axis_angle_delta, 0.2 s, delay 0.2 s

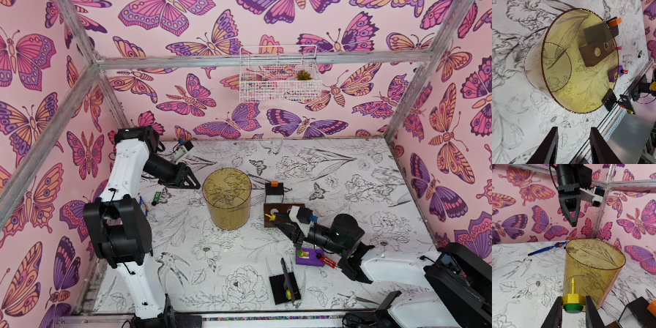R 241 -13 205, 43 90 -2, 89 -43 15, 21. L 354 232 218, 1 -65 -76, -41 -70 59, 31. Camera -117 66 887, 64 0 -77, -2 -100 -2

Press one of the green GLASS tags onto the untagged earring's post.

right position: -3.8 -3.7 -5.5; rotation: -0.39 0.34 0.86 18.4; gripper: 1.1
left position: 1.4 4.6 -4.1; rotation: 0.93 -0.04 -0.36 16.7; gripper: 3.2
